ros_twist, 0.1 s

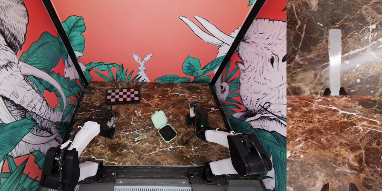R 367 -267 84, 83 2 -55, 11 -99 12, 22. L 222 269 66, 19 -3 -98, -32 -95 -3, 11. Camera -121 55 880, 63 0 -78, 1 -100 1

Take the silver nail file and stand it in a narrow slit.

right_twist: {linear: {x: -0.031, y: 0.111, z: 0.032}, angular: {x: -0.01, y: 0.27, z: 0.37}}
right_gripper: {position: 0.022}
left_twist: {linear: {x: 0.031, y: -0.080, z: 0.017}, angular: {x: 0.22, y: -0.47, z: -0.52}}
left_gripper: {position: 0.000}
